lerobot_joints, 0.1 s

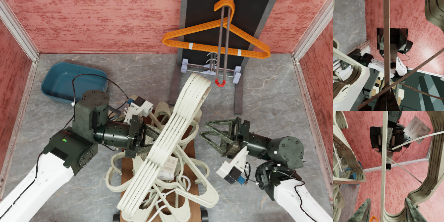R joints 11 67 29 56 -63 -66, 259 -102 306, 26 96 13, 11 -17 98, 50. L joints -29 76 63 -13 65 -75, 221 6 322, -11 -98 -18, 14 -20 97, 4. Camera 10 7 913, 45 -1 -89, -1 -100 1
{"right_j1.pos": 10.9, "right_j2.pos": 66.6, "right_j3.pos": 28.9, "right_j4.pos": 56.0, "right_j5.pos": -62.6, "right_j6.pos": -65.9, "right_grip.pos": 55, "left_j1.pos": -29.0, "left_j2.pos": 75.7, "left_j3.pos": 63.4, "left_j4.pos": -13.3, "left_j5.pos": 64.8, "left_j6.pos": -75.4, "left_grip.pos": 5}

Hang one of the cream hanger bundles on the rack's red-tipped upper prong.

{"right_j1.pos": 10.9, "right_j2.pos": 66.6, "right_j3.pos": 28.9, "right_j4.pos": 56.0, "right_j5.pos": -62.6, "right_j6.pos": -65.9, "right_grip.pos": 54, "left_j1.pos": -28.9, "left_j2.pos": 75.0, "left_j3.pos": 63.1, "left_j4.pos": -12.1, "left_j5.pos": 64.9, "left_j6.pos": -75.6, "left_grip.pos": 0}
